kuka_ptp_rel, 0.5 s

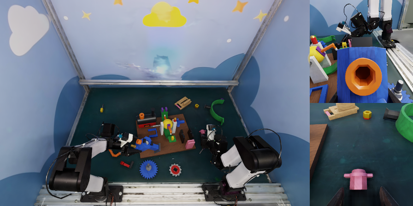R joints 5 95 6 59 0 -1, 317 -275 22, 87 8 -48, 9 -100 1, 49. L joints -3 82 28 -13 83 69, 200 123 130, -3 -99 -11, -100 3 -4, 57. Camera -132 60 879, 64 -2 -77, -1 -100 2

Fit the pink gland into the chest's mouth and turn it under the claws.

R: PTP_REL {A1 0.11, A2 2.95, A3 0.85, A4 1.91, A5 0.10, A6 0.06}
R: GRIP(49.9)
L: GRIP(44.4)
